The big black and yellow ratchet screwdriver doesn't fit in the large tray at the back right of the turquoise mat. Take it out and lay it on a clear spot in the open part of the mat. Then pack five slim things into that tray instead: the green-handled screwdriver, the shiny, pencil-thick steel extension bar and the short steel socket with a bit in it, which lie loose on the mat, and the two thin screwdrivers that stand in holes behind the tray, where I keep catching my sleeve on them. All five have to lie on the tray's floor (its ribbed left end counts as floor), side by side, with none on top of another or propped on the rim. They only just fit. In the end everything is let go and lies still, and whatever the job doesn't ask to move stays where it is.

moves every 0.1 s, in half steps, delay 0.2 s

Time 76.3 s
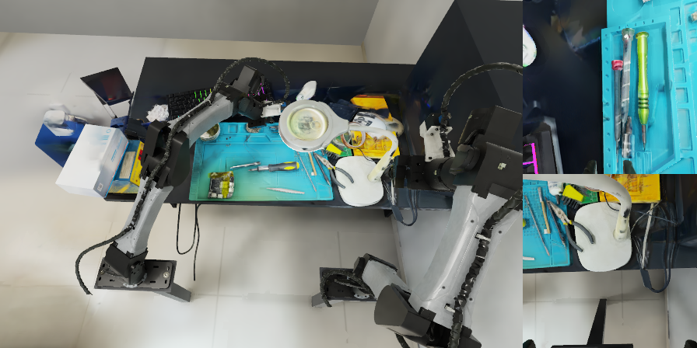C562 R584636326502589546600501494093 L512692406557577529499536407018

L500512498
L500512498
L500512498
L500510498
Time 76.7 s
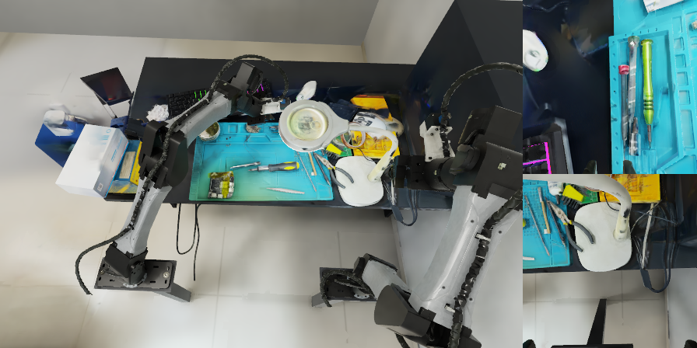C562 R584636326502589546600501494093 L512689407558576530499537407018

L500510498
L500510498
L500506500
L500504500
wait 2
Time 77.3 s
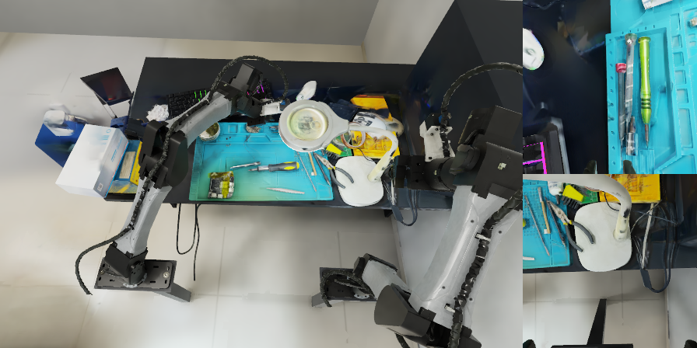C562 R584636326502589546600501494093 L512690407558576529499537407018

L496512501502496508500
L492520502503492514500
L484534503505486526495
L476548503506482533495
L473560499506480540494
L472570493504478542495
L476574492501482536495
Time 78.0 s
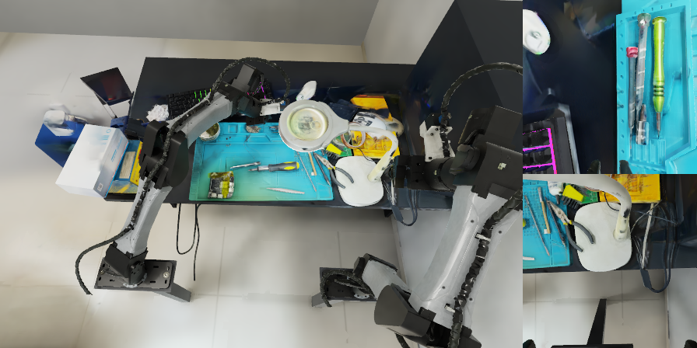C562 R584636326502589546600501494093 L510691409550579536501541409013

L480582494497484529500
L484582493494488522500
L488578492493490516500
L493560493494494511500
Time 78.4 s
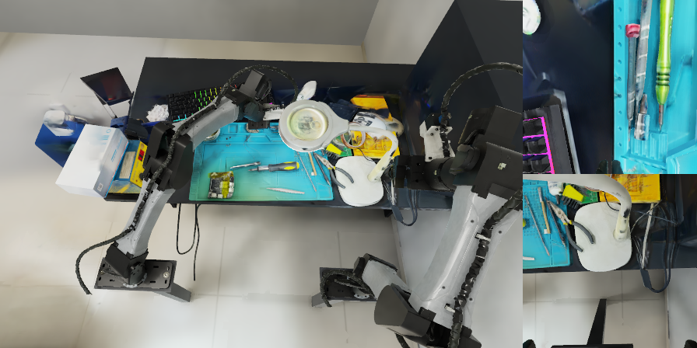C562 R584636326502589546600501494093 L508696409537583542501545411004

L499542494496496509500
L501534496497496507500
L501532496497496507500
L503532495497496505500
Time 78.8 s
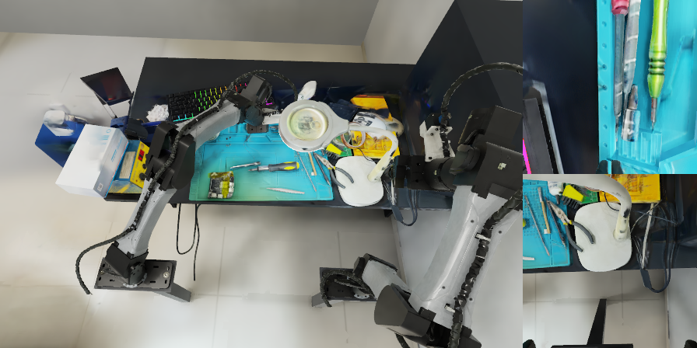C562 R584636326502589546600501494093 L507700408534585542501544410004

L503532495497496505500
L505528495
L507516497
L508506498
